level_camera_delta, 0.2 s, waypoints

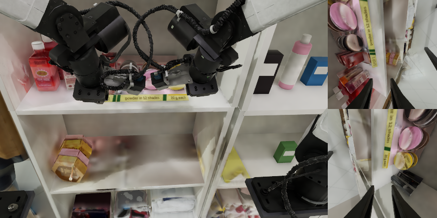R 93 318 525, -6 81 59, -18 -58 79, 36. L -141 323 481, 0 85 53, 0 53 -85, 36. Camera 769, 3 60 80, 100 -5 0

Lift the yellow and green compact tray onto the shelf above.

R498492499501507506501 L489485518510491501499
